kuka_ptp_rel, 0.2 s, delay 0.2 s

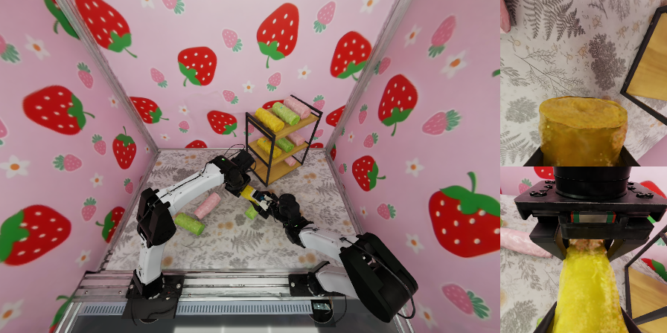R joints 30 77 23 38 -16 -25, 305 -78 155, 66 69 -28, 75 -58 33, 41. L joints -44 121 111 -62 -4 -95, 358 -18 146, 28 -16 -95, 75 -58 32, 50. Camera -52 -56 799, 64 0 -77, -1 -100 0

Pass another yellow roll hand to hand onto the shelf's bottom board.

R: PTP_REL {A1 -0.05, A2 -0.23, A3 0.15, A4 -0.69, A5 0.03, A6 -0.30}
R: GRIP(16.2)
L: PTP_REL {A1 -0.01, A2 -0.23, A3 0.14, A4 -0.13, A5 -0.05, A6 0.09}
L: GRIP(83.9)
